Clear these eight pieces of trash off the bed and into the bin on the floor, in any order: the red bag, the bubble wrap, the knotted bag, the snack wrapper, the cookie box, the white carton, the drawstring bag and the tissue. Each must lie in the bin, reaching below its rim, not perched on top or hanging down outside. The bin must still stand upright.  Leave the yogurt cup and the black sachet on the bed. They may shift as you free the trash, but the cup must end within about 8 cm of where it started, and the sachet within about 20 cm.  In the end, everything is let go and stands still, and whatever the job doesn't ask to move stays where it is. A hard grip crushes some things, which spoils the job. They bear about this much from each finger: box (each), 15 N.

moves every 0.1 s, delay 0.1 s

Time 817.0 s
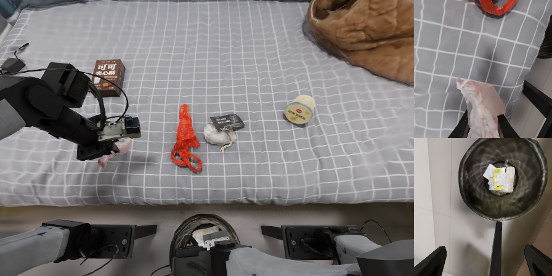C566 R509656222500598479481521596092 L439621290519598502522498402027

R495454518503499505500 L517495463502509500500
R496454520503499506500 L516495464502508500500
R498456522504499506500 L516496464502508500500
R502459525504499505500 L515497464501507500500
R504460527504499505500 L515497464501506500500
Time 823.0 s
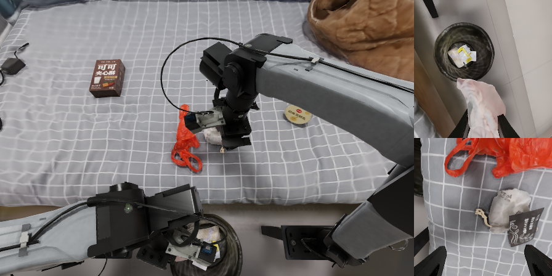C566 R509621309489599498482500598092 L483634229519589459467467412027

R481530527500501497500 L513530473496498504500
R485530521 L509534475497497505500
R489528517 L507536478497497505500
R493520510 L505538480498497505500
R496514505 L504540482498498505500
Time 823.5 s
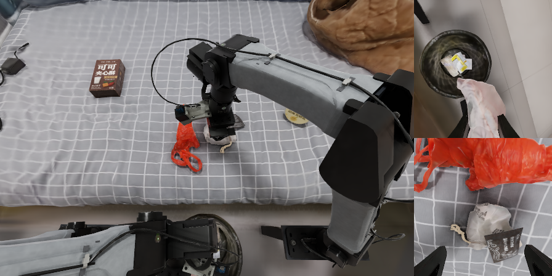C566 R504628316491600498482500598092 L489646220520588457467465412027

R499511502 L502541483499498505500
R499511502 L501541485500498505500
R500511501 L501541485500498504500
R500507500 L502542486501498504500
R500503500 L501543486501499504500
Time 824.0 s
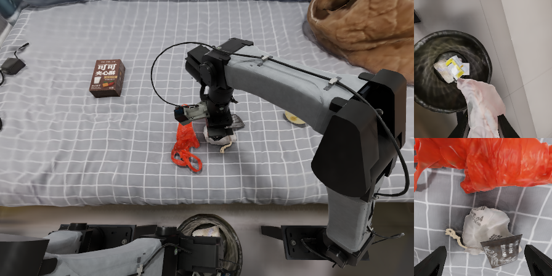C566 R504631316492600497482502598092 L493662213520587456468463413027

L500543487501499505500
L501543487501499504500
L504542487501499503500
L508541487
L512540487
